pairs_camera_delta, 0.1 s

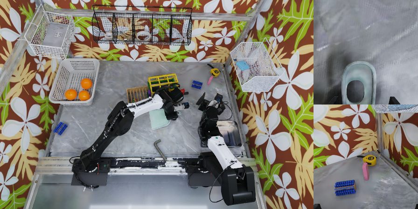R 302 -36 921, 36 -74 57, 91 40 -6, 92. L 105 68 1058, 32 43 84, 15 86 -49, 49. Camera 981, 2 -49 -87

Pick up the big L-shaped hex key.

R: position x=+0 y=+0 z=+0 | L: position x=-16 y=-1 z=-55 rotation rx=+1.1 ry=+2.5 rz=+3.4 grip=+1
